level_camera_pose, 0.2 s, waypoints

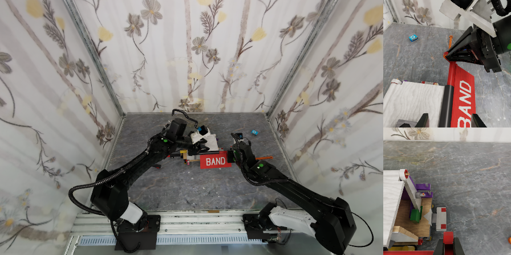R 224 708 441, -7 57 82, 100 1 8, 10. L 76 641 419, 87 47 17, 20 -1 -98, 41. Camera 893, 1 77 64, 100 -1 0
R556677360493557582600501508010 L519660355587547517520499402041

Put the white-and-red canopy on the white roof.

R551677360493558581600499510000 L519660355587547517520499402042
